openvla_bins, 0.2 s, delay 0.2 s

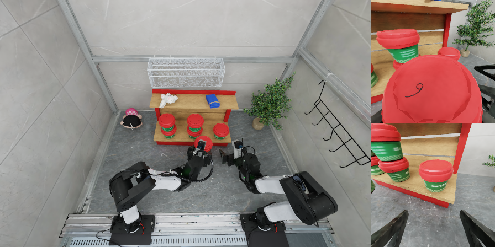R 240 141 888, -34 -54 77, 94 -25 23, 94. L 90 128 835, 36 -58 73, 93 29 -22, 77. Camera 879, 0 -64 -77

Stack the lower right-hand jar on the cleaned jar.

126 126 133 126 129 129 255 128 128 128 128 128 128 97
